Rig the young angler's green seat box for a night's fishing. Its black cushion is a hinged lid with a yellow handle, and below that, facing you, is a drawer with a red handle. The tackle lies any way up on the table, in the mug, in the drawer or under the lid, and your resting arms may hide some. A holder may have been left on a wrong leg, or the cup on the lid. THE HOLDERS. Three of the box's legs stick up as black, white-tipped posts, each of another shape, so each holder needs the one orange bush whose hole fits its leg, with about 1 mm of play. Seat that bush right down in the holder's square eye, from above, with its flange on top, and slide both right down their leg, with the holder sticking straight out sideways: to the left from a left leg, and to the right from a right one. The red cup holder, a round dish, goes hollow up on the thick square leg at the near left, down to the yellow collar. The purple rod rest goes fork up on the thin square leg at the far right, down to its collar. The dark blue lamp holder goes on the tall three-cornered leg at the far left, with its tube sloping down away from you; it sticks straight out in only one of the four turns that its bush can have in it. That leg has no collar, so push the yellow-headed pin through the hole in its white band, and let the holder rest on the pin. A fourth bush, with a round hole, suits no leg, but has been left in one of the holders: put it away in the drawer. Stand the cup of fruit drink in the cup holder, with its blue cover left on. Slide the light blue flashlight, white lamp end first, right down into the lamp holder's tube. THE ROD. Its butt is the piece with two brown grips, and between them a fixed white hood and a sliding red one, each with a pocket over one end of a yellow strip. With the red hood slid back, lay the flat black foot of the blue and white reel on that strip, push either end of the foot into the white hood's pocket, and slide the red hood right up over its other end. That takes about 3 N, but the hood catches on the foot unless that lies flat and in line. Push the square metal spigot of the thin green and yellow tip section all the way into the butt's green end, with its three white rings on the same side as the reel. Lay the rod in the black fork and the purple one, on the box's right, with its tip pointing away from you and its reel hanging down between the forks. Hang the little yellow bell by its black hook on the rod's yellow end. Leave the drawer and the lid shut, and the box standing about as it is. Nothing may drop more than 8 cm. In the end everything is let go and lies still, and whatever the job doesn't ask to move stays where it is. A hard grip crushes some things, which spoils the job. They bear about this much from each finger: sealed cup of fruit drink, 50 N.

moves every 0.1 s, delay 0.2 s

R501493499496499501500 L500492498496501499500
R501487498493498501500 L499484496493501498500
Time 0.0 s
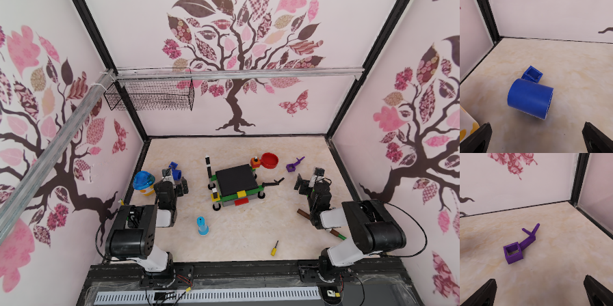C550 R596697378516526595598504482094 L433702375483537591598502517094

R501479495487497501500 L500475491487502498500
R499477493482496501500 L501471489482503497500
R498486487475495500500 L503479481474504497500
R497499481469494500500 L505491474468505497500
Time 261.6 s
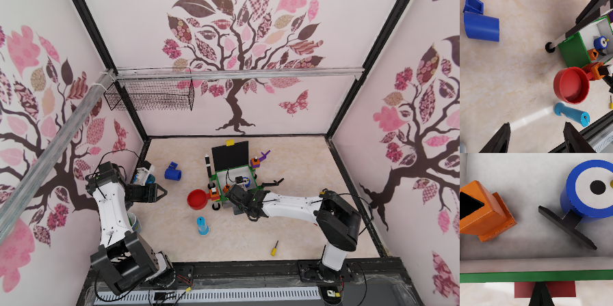C550 R513708349485584552597502525000 L434672341546579541589460478054

R502494489498499499500
R500479484499499500500
R506476475498494497500
R512474467497490495500
R512474471499484496500
R510476479501480497500
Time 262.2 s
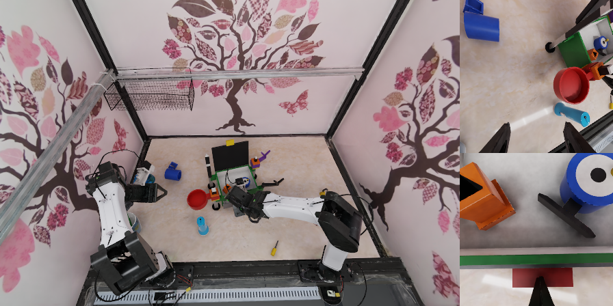C550 R514708347486586550596500527000 L434672341546579541589460478054

R510480485502477497500
R509482487502475496500
R510482487502474496531
R511481488502474496531
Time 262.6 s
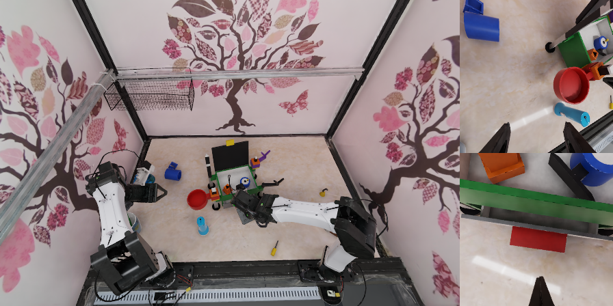C550 R519706338484589542589494545000 L434672341546579541589460478054

R511481488502473496520
R509482486502473496500
R508483485502472496500
R508483484502472496500
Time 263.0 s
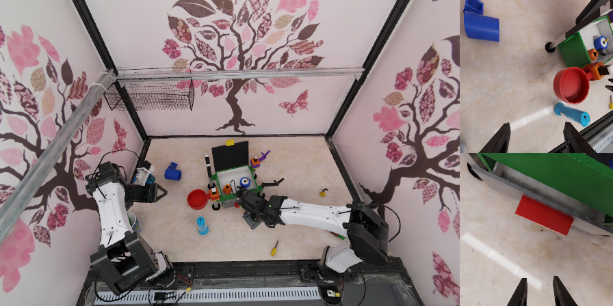C550 R523706333481592536574490566030 L434672341546579541589460478054

R508483484502472496500
R508483484502472497500
R509484484502472497500
R509485484502472496500
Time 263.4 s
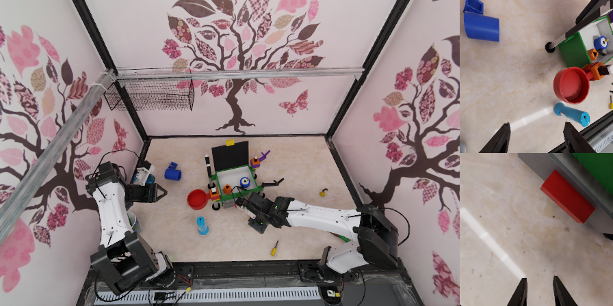C550 R527705327479594528553487584030 L434672341546579541589460478054

R509485484502472496500
R509486483502471496500
R509486481501471496500
R509486479501470496500
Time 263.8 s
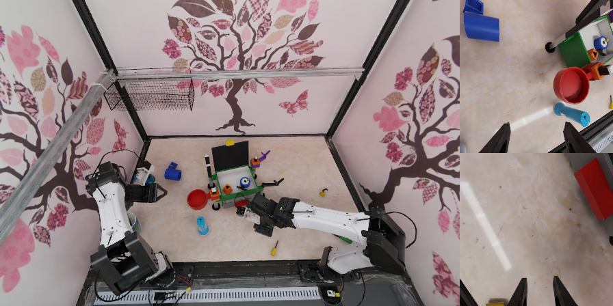C550 R530705322479595521528485595030 L434672341546579541589460478054

R509487478501470496500
R509487478501470496500
R509487477500469496500
R510488477500469496500
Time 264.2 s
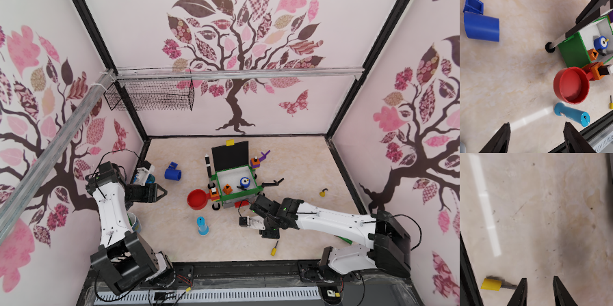C550 R533705317481597514501486599030 L434672341546579541589460478054

R511488478500470496500
R511487478500470496500
R512488479500470496500
R513489479500471495500
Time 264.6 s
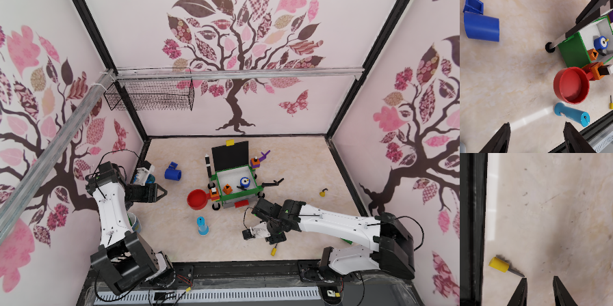C550 R537705311485599507472489595030 L434672341546579541589460478054

R513489479499471495500
R514490479499471495500
R514489480499471495500
R515489480500471495500
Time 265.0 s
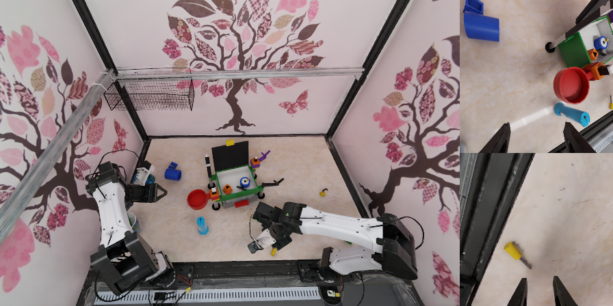C550 R540705305491600502447493584030 L434672341546579541589460478054

R516489482499472495500
R517490483499474495500
R512495489500481497500
R507498493501488499500
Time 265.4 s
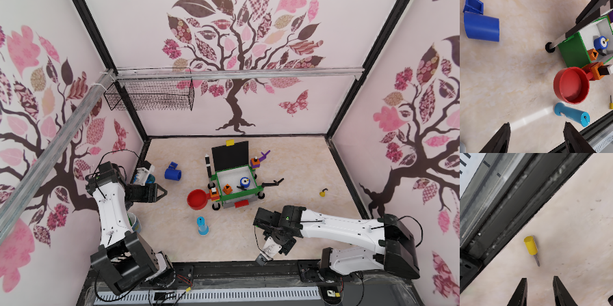C550 R544705300498600498426499567030 L434672341546579541589460478054

R503500496501493501500
R500500499502495502500
R497501500502496503500
R495501500502497503500
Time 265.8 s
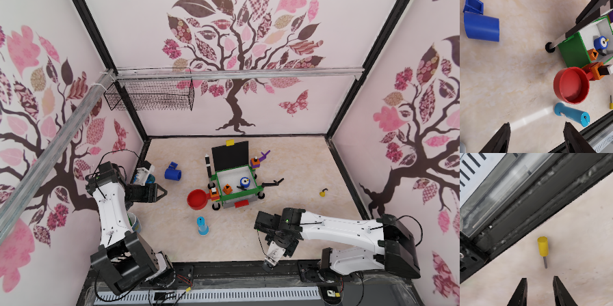C550 R547706298502600497419504559030 L434672341546579541589460478054

R495501500502497503500
R495499500502498503500
R496496500502498503500
R496494500502498503500
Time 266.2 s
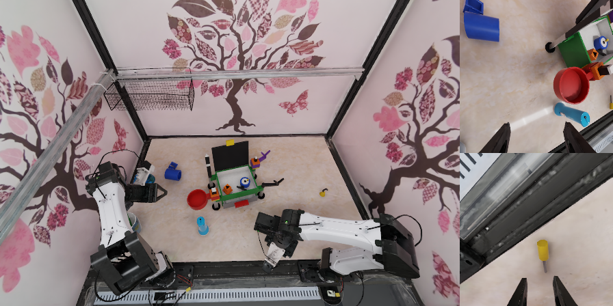C550 R547709298501600497418503558030 L434672341546579541589460478054

R497494499502498502500
R498494499502498502500
R498494499502498502500
R499494500
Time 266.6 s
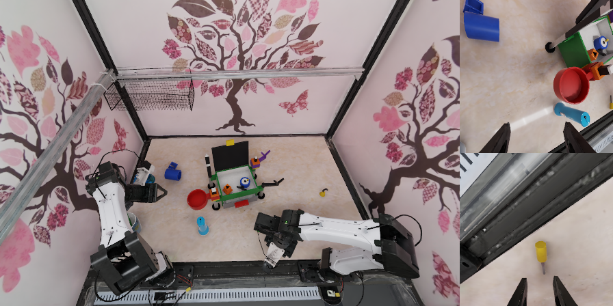C550 R546709298501600497418502557030 L434672341546579541589460478054

R499494501
R499495501
R500497501
R500498501
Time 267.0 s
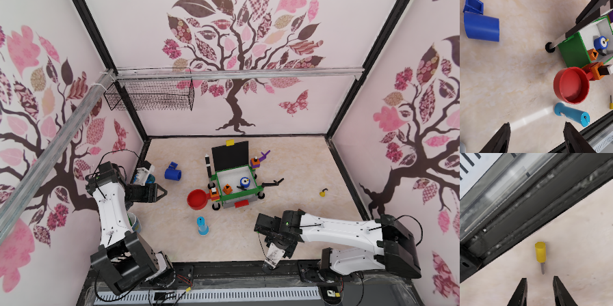C550 R546708298499600498417500556030 L434672341546579541589460478054

hold
hold
hold
R499498500
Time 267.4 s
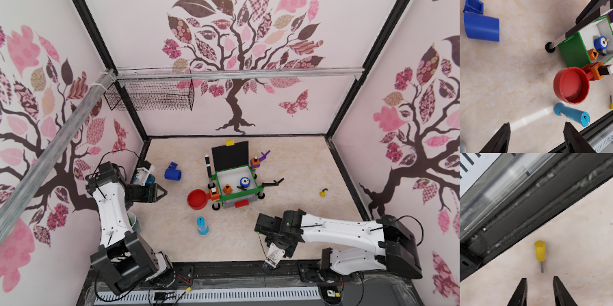C550 R546708298499600499417500556030 L434672341546579541589460478054

R499498500
R498499500
R498499501
hold
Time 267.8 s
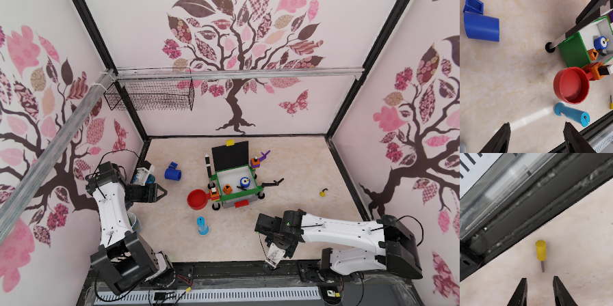C550 R546708298499600499417500556030 L434672341546579541589460478054

hold
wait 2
R499512500500498500507
R499521499500497499507
R500523499499497499500
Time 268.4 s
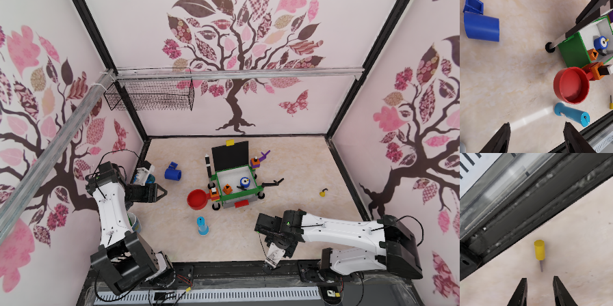C550 R546708298499600499417500556031 L434672341546579541589460478054

R502526499499496498500
R500524499500496499500
R500523499500496500500
R500521499500497500500
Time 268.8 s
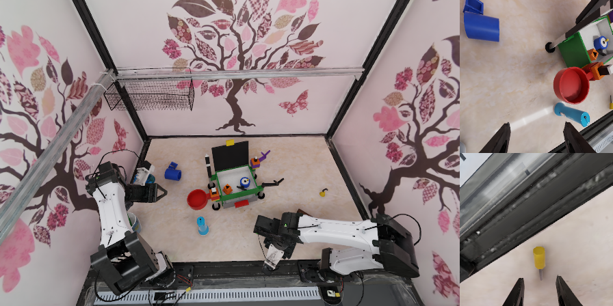C550 R545712298499600499416500554036 L434672341546579541589460478054

R501519499
R501518500499497499500
R502518499
R502518499
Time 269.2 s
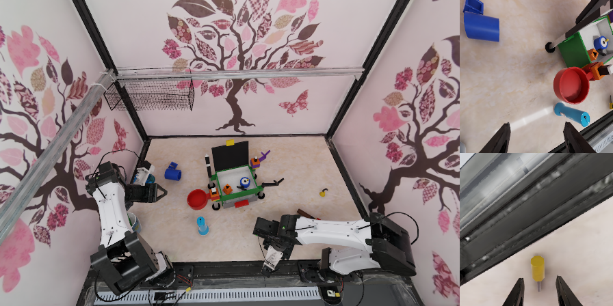C550 R545716298498600499414499551036 L434672341546579541589460478054

R503516498
R503513498
R504510498
R505509498
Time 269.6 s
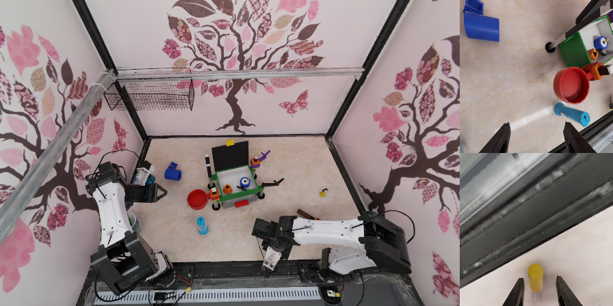C550 R544719298498600499413499550036 L434672341546579541589460478054

R506509497
R506509497
R505508497
R503504499
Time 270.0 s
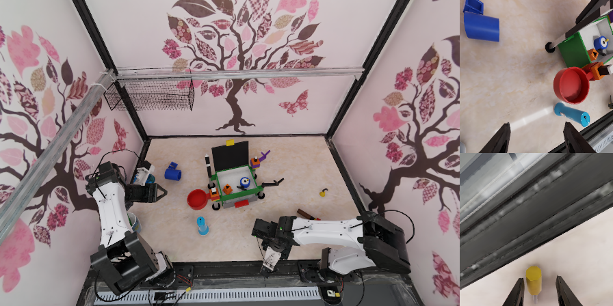C550 R544720298498600499413499550036 L434672341546579541589460478054

hold
hold
hold
R500500499500499500463
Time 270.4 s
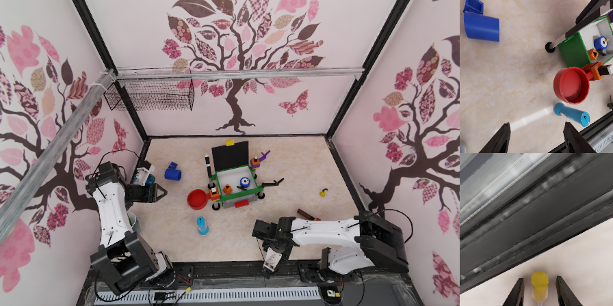C550 R545722298500600499413501549036 L434672341546579541589460478054

R500500499500499500463
R500500499500500500485
R500500500500500500487
R500500500500500500487
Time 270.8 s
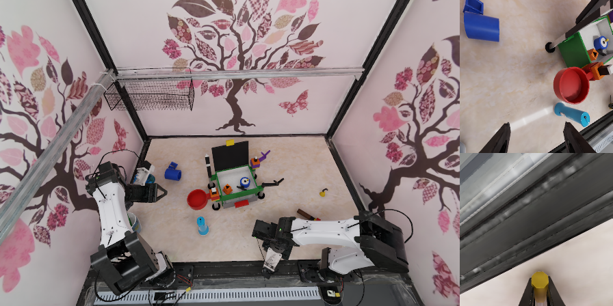C550 R545722298500600499413501549014 L434672341546579541589460478054

R500500500500500500487
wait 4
R498485500501500502490
R496470501501500503490
R496459502501500503490
R496454502501500503490
R496453505500500505490
R496452509499500507490
R486450518500497514490
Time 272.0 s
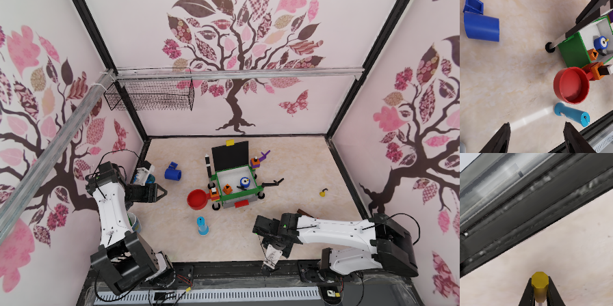C550 R543711299495600500413496549014 L434672341546579541589460478054

R477450525503494519490
R471452527505491522490
R467453528506489524490
R461454532507489527490
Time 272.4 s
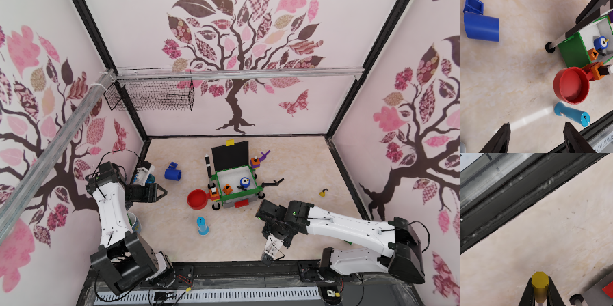C550 R538698305482598501414484548014 L434672341546579541589460478054

R455453536508488529490
R453450537509488530490
R452448536509488530490
R454447535509488530490
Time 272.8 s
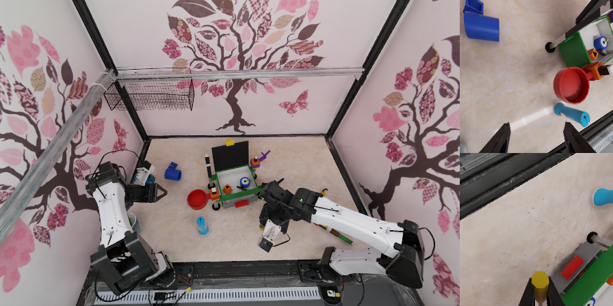C550 R529687315461592503416463540014 L434672341546579541589460478054

R455446535509488530490
R456444534509488530490
R456443534510488531490
R457441533510488531490
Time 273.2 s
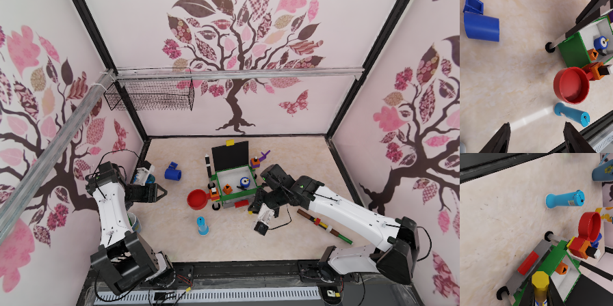C550 R518675325439579504425441531014 L434672341546579541589460478054

R458440533510489531490
R459442531509489531490
R461445529508490530490
R466461523506491526490
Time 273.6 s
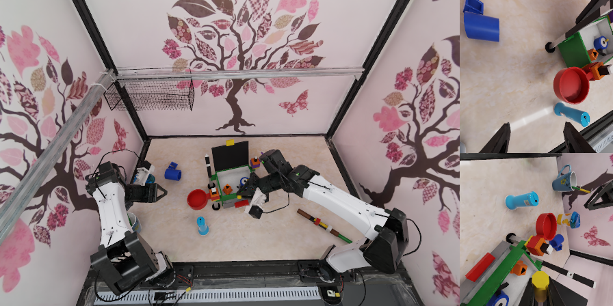C550 R507663335421561501440422521014 L434672341546579541589460478054

R471475518505492522490
R476483515505493520490
R479489515504495518490
R482494515504496516490
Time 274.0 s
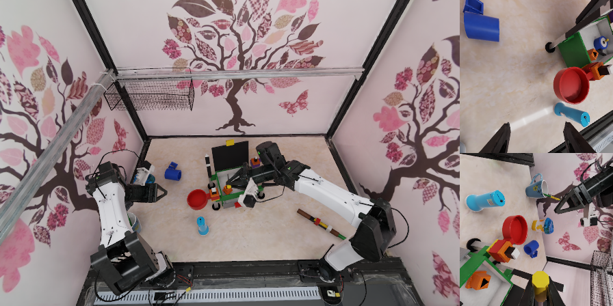C550 R498657341410544496456411514014 L434672341546579541589460478054

R483496515504496515490
R485497515505497514490
R486498514505497514490
R486499514504497514490
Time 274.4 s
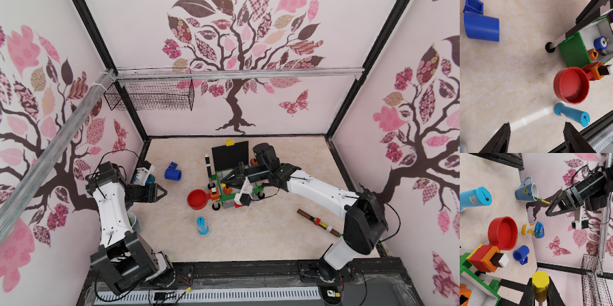C550 R493660344406533492466407511014 L434672341546579541589460478054

R487500514504497514490
R487500515504497513490
R488500514505498513490
R489499514505498513490
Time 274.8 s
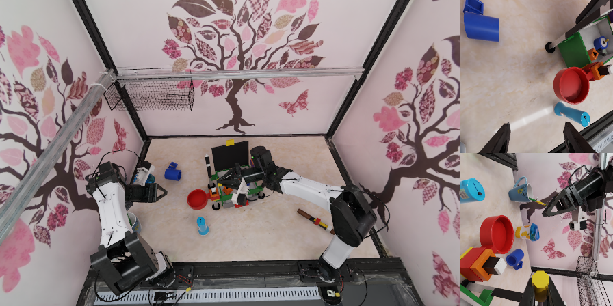C550 R489665347404525489474404509014 L434672341546579541589460478054

R490501513505498513490
R489500515505498513490
R489499516505499513490
R490497516505499512490
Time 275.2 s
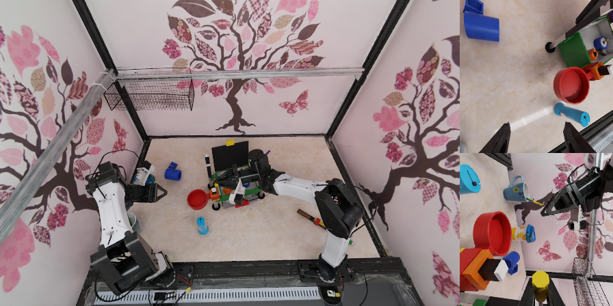C550 R485669350402517487482402506014 L434672341546579541589460478054

R491494515505500512490
R493490514506500511490
R494488513506500510490
R495487512506501509490
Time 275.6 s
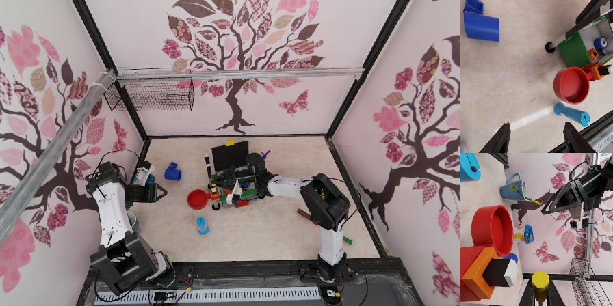C550 R482674353402510485489401505014 L434672341546579541589460478054

R495488512505501509490
R496490512505501508490
R495492512505501508490
R497490511505501507490
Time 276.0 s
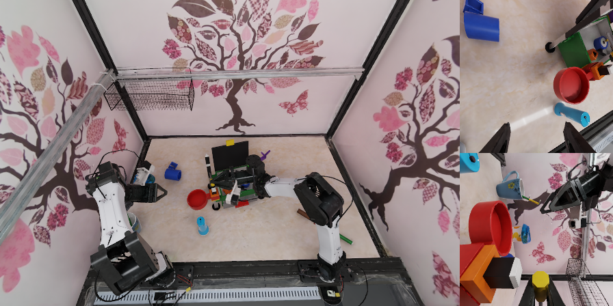C550 R481676354401506485494400503014 L434672341546579541589460478054

R498487510504501506490
R499484508504501505490
R499484509504501505490
R499485509503502504490
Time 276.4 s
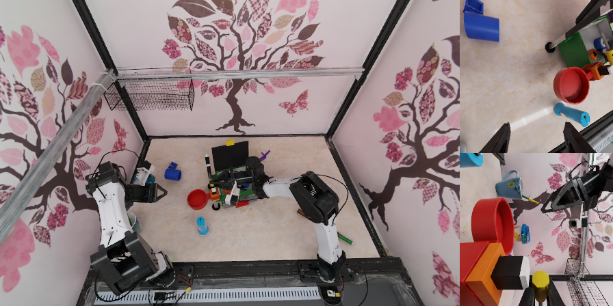C550 R480677354401504484496400502014 L434672341546579541589460478054

R499486509503502504490
R499489507502502503490
R499494505
R499498503
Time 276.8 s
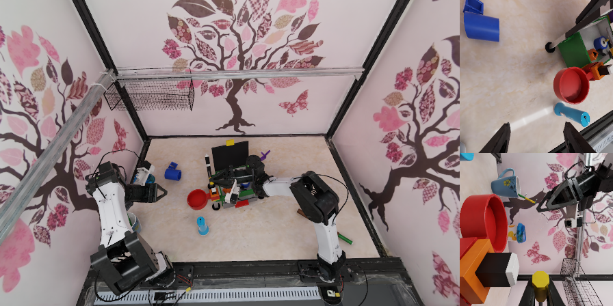C550 R480674356401502485499400500014 L434672341546579541589460478054

R499500502
R500502501
R500502501
R500502501
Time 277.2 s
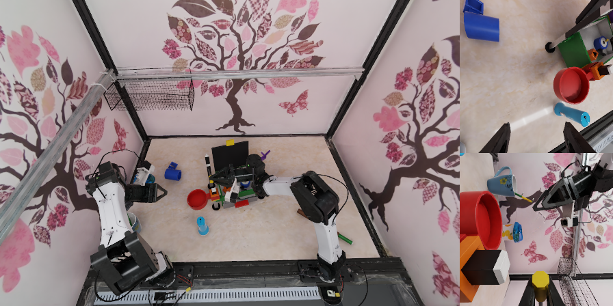C550 R480673356401500485500400499014 L434672341546579541589460478054

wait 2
R500503504501500499490
R500504507
R501504507
R501503506
R500502504
R499501504
R498501504
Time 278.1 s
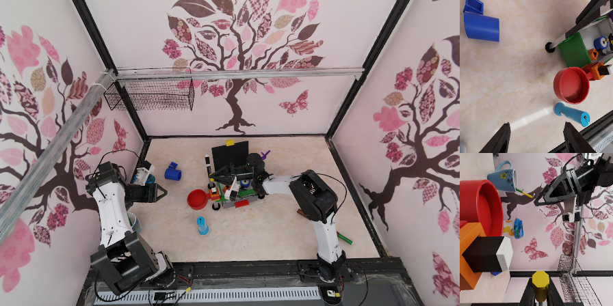C550 R480674359401500487500400499014 L434672341546579541589460478054

R499502502
R500503500
R500501497
R500498497501497500490
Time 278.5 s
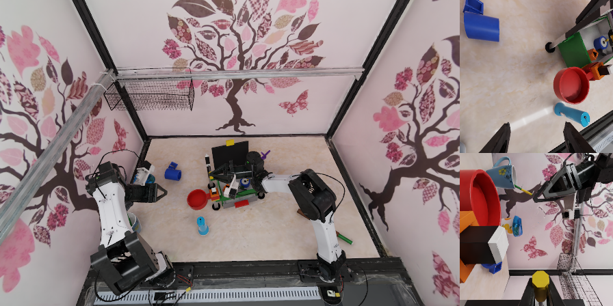C550 R479673361401500487500400498014 L434672341546579541589460478054

R500498497
R500498497
R500500496
R501500496
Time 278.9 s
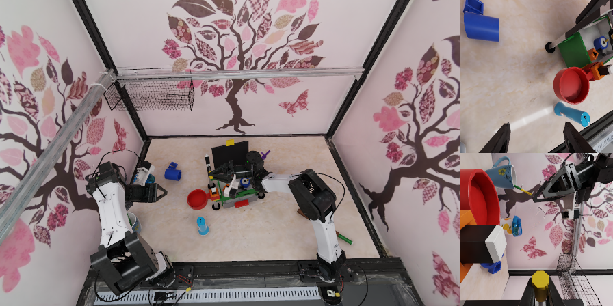C550 R479673361401500487500400498014 L434672341546579541589460478054

R501501496
R501500497
R500500498
hold
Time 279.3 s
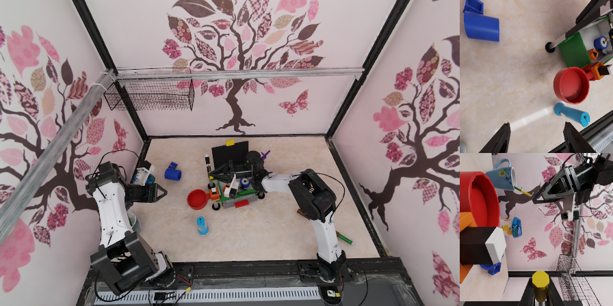C550 R479673361401500486500400498014 L434672341546579541589460478054

hold
hold
hold
R499501500499501499490
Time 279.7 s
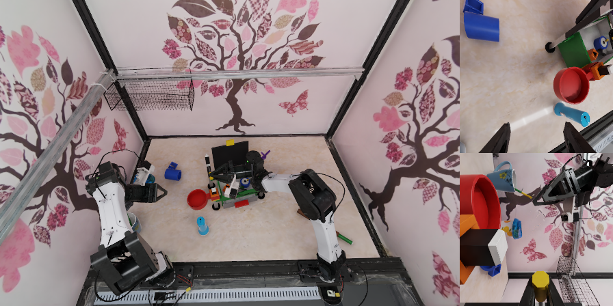C550 R479673360401500484500400498014 L434672341546579541589460478054

R498503499497500498490
R498503499
R498502500
R499501501
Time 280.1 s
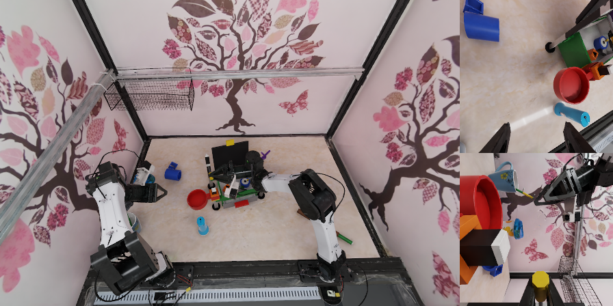C550 R479674360401501484499400499014 L434672341546579541589460478054

R499501503
R499502504
R499502505
R500503505
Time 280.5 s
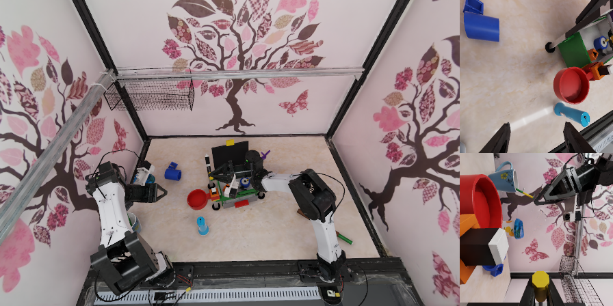C550 R479673361401501484499400499014 L434672341546579541589460478054

R499502505
R499503505
R499503504
R499503502
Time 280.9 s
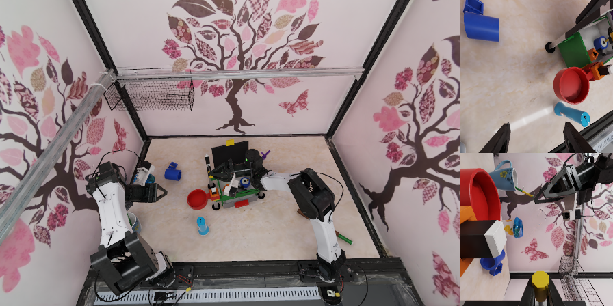C550 R479673362401501484499400499014 L434672341546579541589460478054

R499503501
R499501500500501500490
R499499500501501501490
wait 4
R499501502
R498502505500501499490
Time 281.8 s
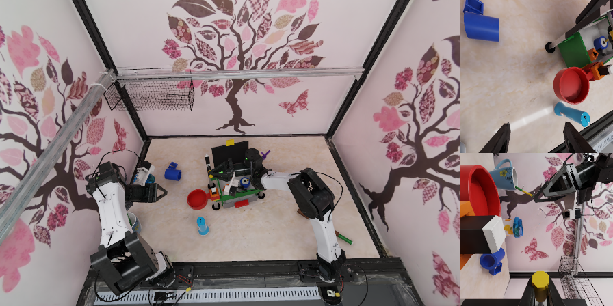C550 R479673363401501484499400499014 L434672341546579541589460478054

R498503506
R497502509
R497502510
R497502509
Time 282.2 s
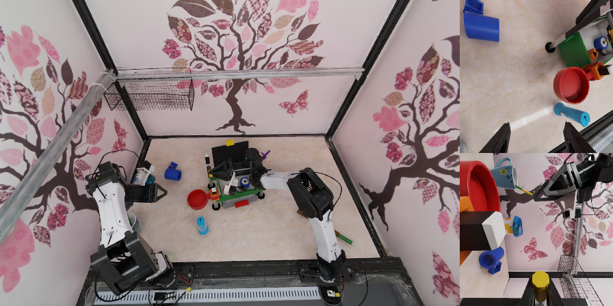C550 R479673364401501484499400498014 L434672341546579541589460478054

R498502508
R498502508
R498502508
R498502509
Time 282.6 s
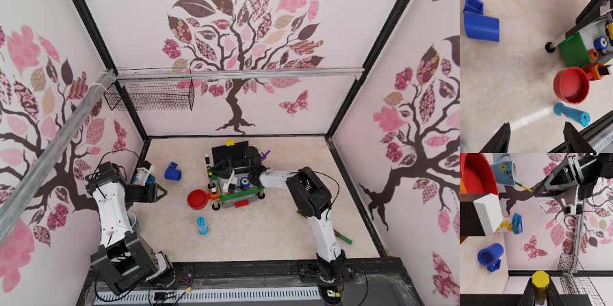C550 R478673367401501485499400498014 L434672341546579541589460478054

R498501509
R499501508
R499502508
R499502508
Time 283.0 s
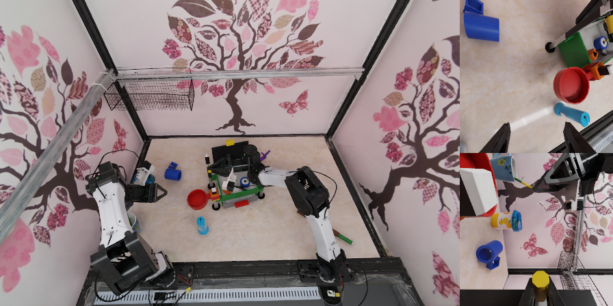C550 R477673369401501486499400498014 L434672341546579541589460478054

R499502507
R500502504
R500502502
R500500502
